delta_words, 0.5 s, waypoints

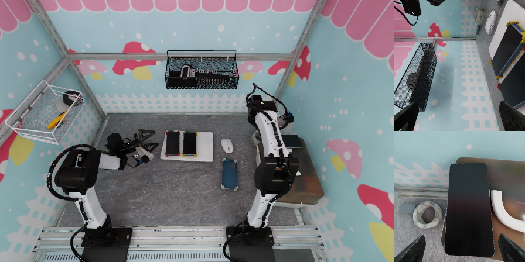R 358 639 488, 68 73 9, 9 4 -100, 90. L -211 722 526, 91 1 42, -1 100 -2, 100. Camera 896, 0 78 63, 100 -1 0

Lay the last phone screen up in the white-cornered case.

R right 5 up 3 near 10 tipnear 3 cw 1 tipright 1 close 1 L tipaway 0 open 1
